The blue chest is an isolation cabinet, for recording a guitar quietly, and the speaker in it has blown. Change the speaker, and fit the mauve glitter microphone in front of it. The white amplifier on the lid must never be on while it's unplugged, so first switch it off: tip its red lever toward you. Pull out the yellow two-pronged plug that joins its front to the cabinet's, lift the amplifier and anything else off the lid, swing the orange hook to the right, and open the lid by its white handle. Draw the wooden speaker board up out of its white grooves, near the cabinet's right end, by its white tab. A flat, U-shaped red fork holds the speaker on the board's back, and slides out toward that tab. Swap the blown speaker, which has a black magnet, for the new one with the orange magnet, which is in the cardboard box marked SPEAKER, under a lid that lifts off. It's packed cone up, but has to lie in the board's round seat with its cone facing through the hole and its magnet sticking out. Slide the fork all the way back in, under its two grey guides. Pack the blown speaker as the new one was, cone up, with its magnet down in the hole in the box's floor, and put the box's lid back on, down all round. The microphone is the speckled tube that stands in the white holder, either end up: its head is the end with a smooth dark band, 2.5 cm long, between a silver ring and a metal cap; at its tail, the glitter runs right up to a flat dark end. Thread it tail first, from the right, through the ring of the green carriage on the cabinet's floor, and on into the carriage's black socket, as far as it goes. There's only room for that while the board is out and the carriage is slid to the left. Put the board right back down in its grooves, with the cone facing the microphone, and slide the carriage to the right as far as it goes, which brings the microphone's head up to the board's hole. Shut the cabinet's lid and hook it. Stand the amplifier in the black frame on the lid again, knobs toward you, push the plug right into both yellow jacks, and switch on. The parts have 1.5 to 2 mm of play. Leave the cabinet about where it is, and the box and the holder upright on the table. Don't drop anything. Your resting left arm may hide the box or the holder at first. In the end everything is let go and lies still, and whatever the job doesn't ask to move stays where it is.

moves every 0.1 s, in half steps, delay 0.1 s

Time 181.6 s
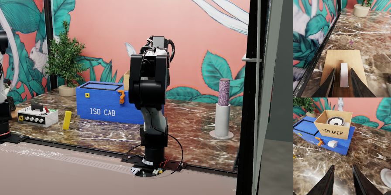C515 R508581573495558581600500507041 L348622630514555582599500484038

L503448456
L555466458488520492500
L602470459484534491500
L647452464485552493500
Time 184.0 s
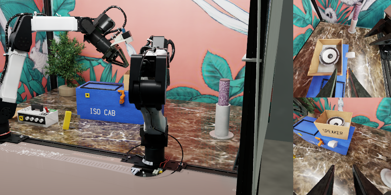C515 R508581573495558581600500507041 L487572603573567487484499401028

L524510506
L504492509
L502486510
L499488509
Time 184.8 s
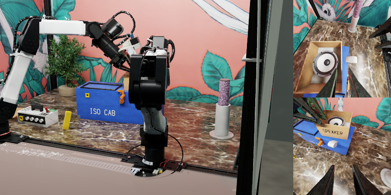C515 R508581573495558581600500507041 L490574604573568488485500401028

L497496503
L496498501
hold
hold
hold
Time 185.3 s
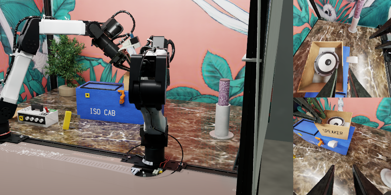C515 R508581573495558581600500507041 L490574604573568489485500401028

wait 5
L509508496
L519518495
L524522495
L529528498
L530534495
L532540494
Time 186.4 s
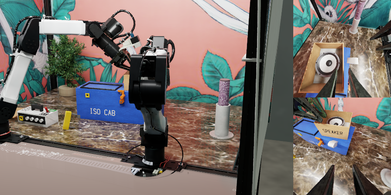C515 R508581573495558581600500507041 L491573605574567490486501401028

L528540496
L527540498
L527538498
L529538498
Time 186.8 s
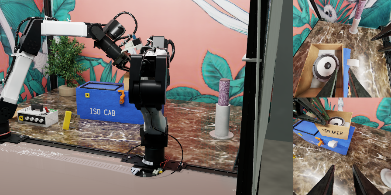C515 R508581573495558581600500507041 L493575604574567490486500401028

L531538497
L526532496
L521528499
L519524499
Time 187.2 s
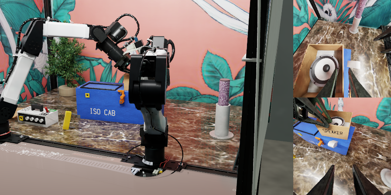C515 R508581573495558581600500507041 L494577604573567490486500401028

L518522497
L516522498
L516524498
L515522499
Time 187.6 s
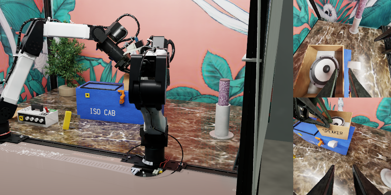C515 R508581573495558581600500507041 L495578604573567490486500401028

L508516499
L504504500
hold
hold
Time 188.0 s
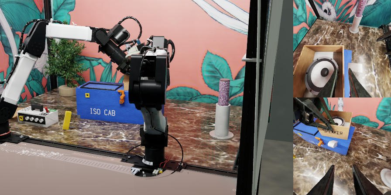C515 R508581573495558581600500507041 L497580604573568489486500401028

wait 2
L500500500498500501472
L500500500498500501472
L497502499498500501490
hold
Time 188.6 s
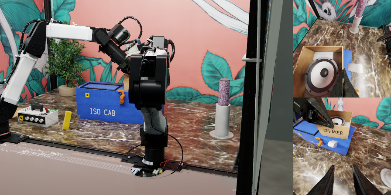C515 R508581573495558581600500507041 L497580604573568489486500401004

hold
hold
hold
hold
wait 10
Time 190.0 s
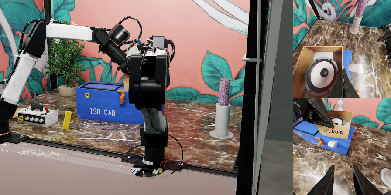C515 R508581573495558581600500507041 L497580604573567489486500401004

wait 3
L499480498
L499456498
L499434498
L503416501
L508422504504500494497
L510432505508502488497
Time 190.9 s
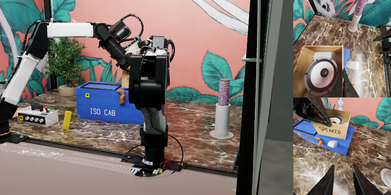C515 R508581573495558581600500507041 L495576603568572487487494401004

L513444506510502486497
L516450509511502483497
L519446512512502481497
L524444512513502478497
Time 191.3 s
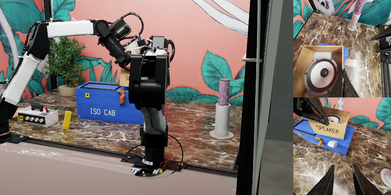C515 R508581573495558581600500507041 L494576602566574486487492401004

L524444512513502478497
L521450511512502481497
L516462509510502486497
L508476504505502492497
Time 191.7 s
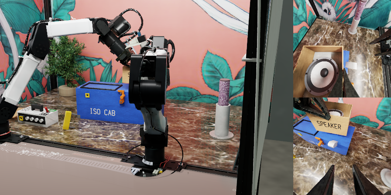C515 R508581573495558581600500507041 L496571604571569488486498401004

L503490501
hold
hold
hold
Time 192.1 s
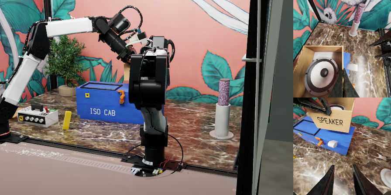C515 R508581573495558581600500507041 L497569604573568489486499401004

R460512490503492486500 L443498519500486500497
R422524480509482473500 L387496540498474501497
R396538479517478466500 L338488557498464501497
R412534486527490464500 L324460577502456495497
R435526520536512470500 L333448580508454488497
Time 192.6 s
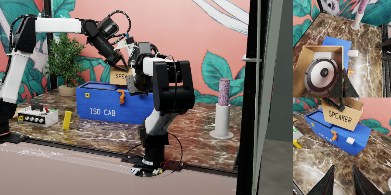C515 R489588568485555582595485528041 L475572610570571497499496400004

R445522546544528475500 L340462569507456491497
R458516582551552483500 L340484562503458497497
R463506601560568490500 L336500564498458501497
R482484611560566501500 L333504563496460501497
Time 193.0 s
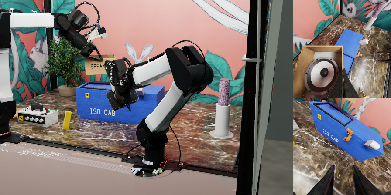C515 R477599573498549587591465522041 L452565621573567515520500402004

R498466610557556510500 L332506555496462501497
R506432579551538521500 L337512544494466502497
R505426552541524523500 L343518536493468503497
R506442521527514515500 L370550523490470502497
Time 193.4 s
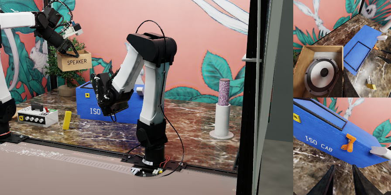C515 R475601587519531593592462494041 L421563635567565536547502412004

R506464511515510507500 L396580513490472502497
R507476506510508503500 L436624501489472500497
R507482506507506502500 L464642501493470498497
R504486505505506502500 L479652508499466496497
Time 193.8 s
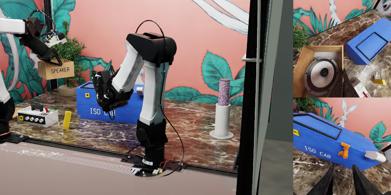C515 R475598588521526594593465489041 L407580636560569541559497420004

R503490503 L482650520506458498497
R503494501 L487618528510464498497
L491588533514472497497
L493556539516480496497
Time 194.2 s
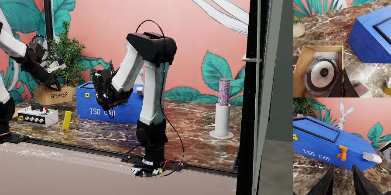C515 R475597589522525594593465487041 L405603634554571546569494428004

L494552534512486498497
L493546520506488500497
L492540512503490501497
L491536505501492502497
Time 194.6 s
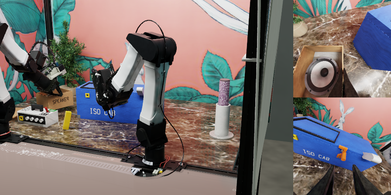C515 R475597589523525594593465487041 L405609638553567552572497430004

L491536504499492503497
L490538502497492503497
L489542498495492504497
L488536496494492502497
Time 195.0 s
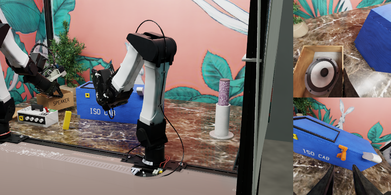C515 R476597589523525594593465487041 L405611639553565554572498431004

L488532496494492502497
L490528495494492502497
L492526495495494504497
L491528493493494505497
